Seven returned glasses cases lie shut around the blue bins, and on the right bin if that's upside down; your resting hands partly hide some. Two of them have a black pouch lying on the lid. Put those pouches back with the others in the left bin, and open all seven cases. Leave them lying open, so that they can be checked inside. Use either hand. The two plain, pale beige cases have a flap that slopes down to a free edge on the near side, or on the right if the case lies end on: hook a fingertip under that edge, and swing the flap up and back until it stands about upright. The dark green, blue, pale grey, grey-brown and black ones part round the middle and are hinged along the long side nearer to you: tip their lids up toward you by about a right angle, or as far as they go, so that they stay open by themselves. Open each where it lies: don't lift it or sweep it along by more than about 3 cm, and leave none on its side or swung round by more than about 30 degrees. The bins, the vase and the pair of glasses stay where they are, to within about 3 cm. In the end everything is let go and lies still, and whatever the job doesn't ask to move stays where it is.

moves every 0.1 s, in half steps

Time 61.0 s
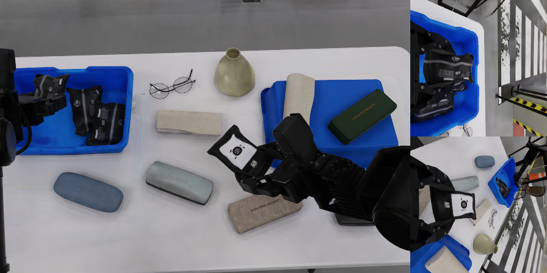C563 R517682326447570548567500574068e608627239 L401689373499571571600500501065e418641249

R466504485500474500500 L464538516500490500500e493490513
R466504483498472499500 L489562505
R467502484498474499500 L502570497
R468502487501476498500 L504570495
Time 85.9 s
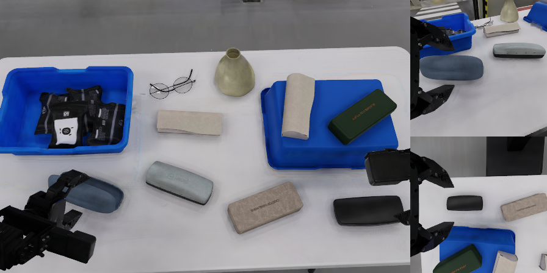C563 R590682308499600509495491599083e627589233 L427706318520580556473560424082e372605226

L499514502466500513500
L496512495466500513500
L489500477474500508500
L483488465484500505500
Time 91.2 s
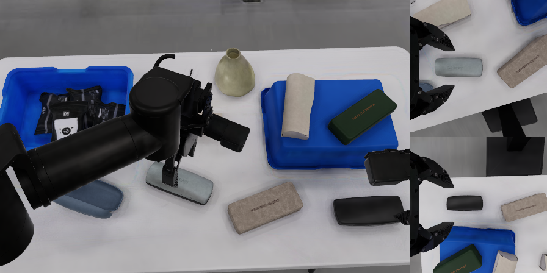C563 R590682308499600509495491599083e627589233 L482700327494598483464482409083e430615278

L493560490
L491556486
L496538492499500502494
L500530500500500500494
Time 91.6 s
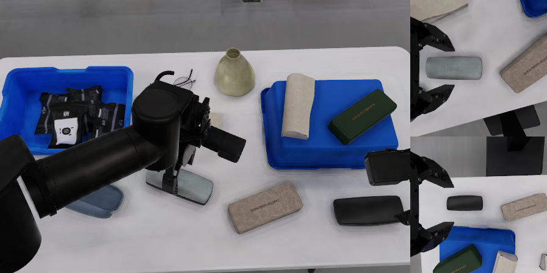C563 R590682308499600509495491599083e627589233 L481709326494598483464481409080e432619277

L500520497499500502488
L497508498499500502488
L501502498500500500488
L498502499500500500488
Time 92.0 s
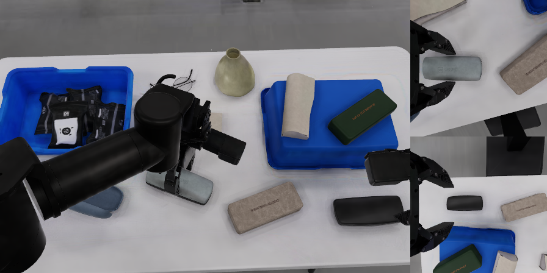C563 R590682308499600509495491599083e627589233 L481710326493598482464481409067e433619277

L498502499500500500488
L498502499500500500488
L498502499500500500488
L498502499500500500494
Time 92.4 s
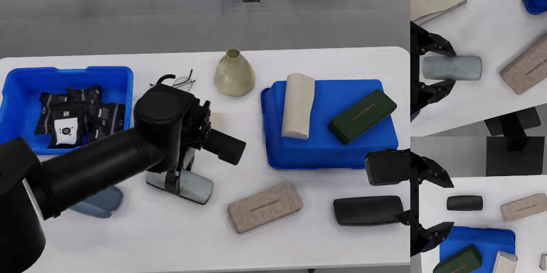C563 R590682308499600509495491599083e627589233 L481710326493598482464481409062e432619276

L498502499500500500494
L499496502516500495494
L499490502531500488504
L501486498536500484500
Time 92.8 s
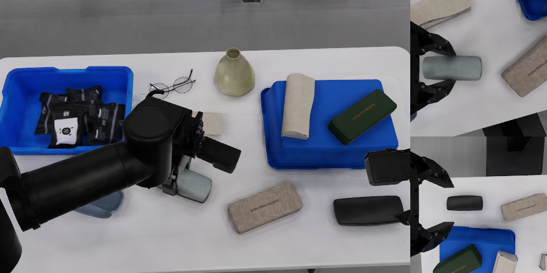C563 R590682308499600509495491599083e627589233 L480710326498600497464497407062e423621273

L505482494536500484500
L506484492535502486500
L507486490535502486500
L505488489535502483500
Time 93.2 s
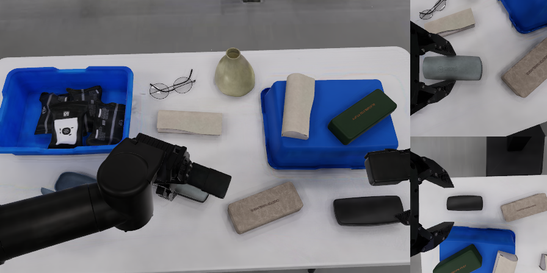C563 R590682308499600509495491599083e627589233 L480707327507597522465523409062e411625265

L504488488533502485500
L501490488535500486500
L503490490535500486500
L499496484532500486500
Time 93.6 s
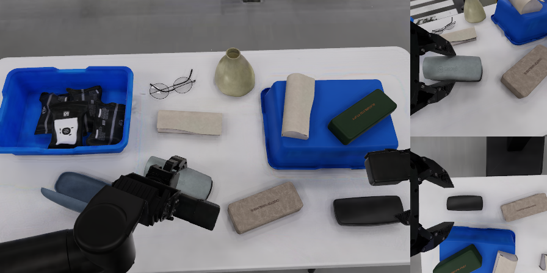C563 R590682308499600509495491599083e627589233 L480705326518586547468550420062e402629254

L501494486533502485500
L499496484533502485500
L498496486533500485500
L500498490519500491514
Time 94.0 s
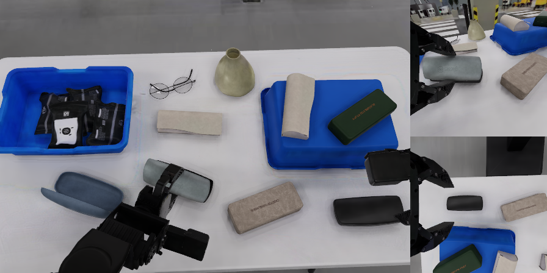C563 R590682308499600509495491599083e627589233 L480703324527568568475573437062e396633241

L501502491503500500510
L503496502500500500508
L504498501
L503496502
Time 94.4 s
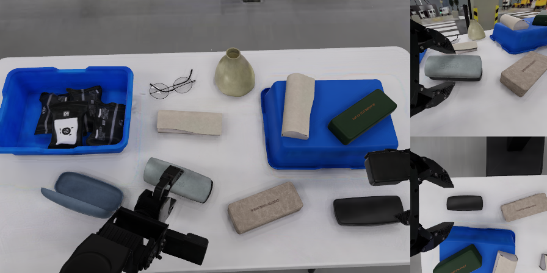C563 R590682308499600509495491599083e627589233 L480704323527567569475574437072e396633240

L503496502
L503496502
L501490498489500505511
L501484496477500508511
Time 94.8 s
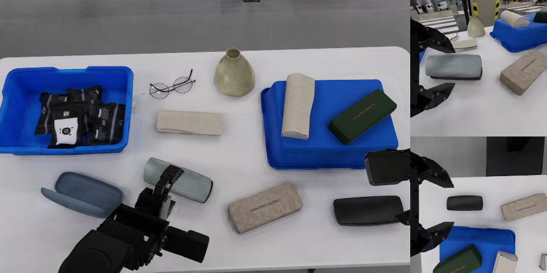C563 R590682308499600509495491599083e627589233 L479703322526571566474571434075e396632241

L504486508476500510508
L504498515476500510500
L502510514476500510500
L499516512475500511500
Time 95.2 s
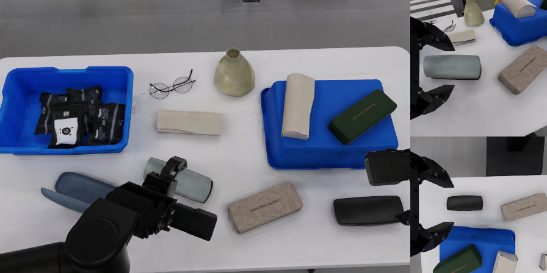C563 R590682308499600509495491599083e627589233 L480704323520585548469552420082e400629251

L496518502475500511500
L494516495476500512500
L486506475480500510500
L483492463485500507500
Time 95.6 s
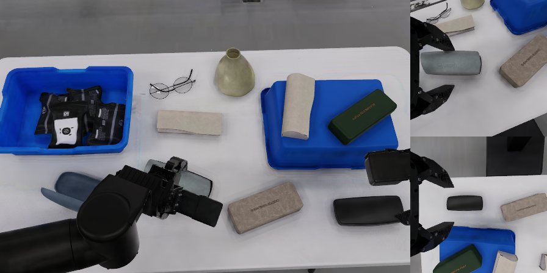C563 R590682308499600509495491599083e627589233 L479705320513593534465536413083e403627257

L483488463486500505500
L487486471486500505500
L487484473485500507500
L487484473485500507500
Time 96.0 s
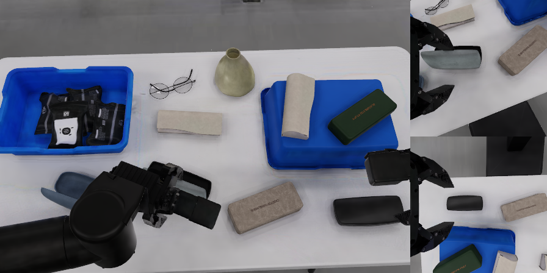C563 R590682308499600509495491599083e627589233 L476702313509597523464525410083e402625258

L490488480489498505500
L491492486492498504500
L492494487492500504500
L494494488493500503500
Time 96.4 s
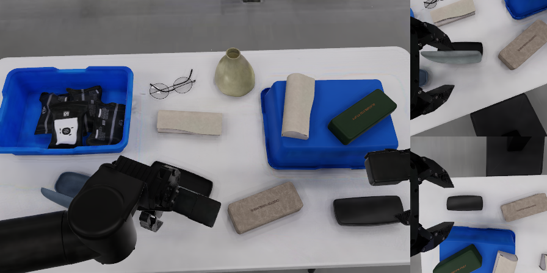C563 R590682308499600509495491599083e627589233 L475701310507598517464518409083e401623260

L497490493
L498488496
L496492499
L496498499
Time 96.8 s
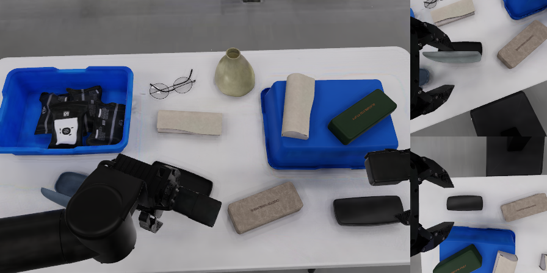C563 R590682308499600509495491599083e627589233 L475699309507599516464517408083e401622260

L496500502
L497500500
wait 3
L498474503
L501446506
L519434536516500495500
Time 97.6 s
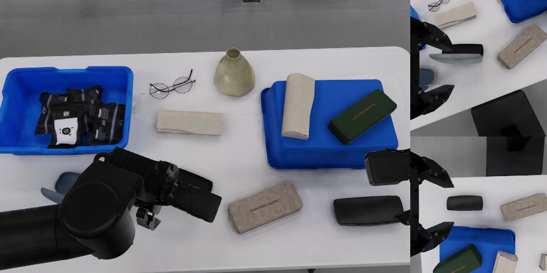C563 R590682308499600509495491599083e627589233 L475692311507598518464519409083e401620262

L529440558530498489500
L533468561527498490500
L537492561524500490500
L530504551517500493500
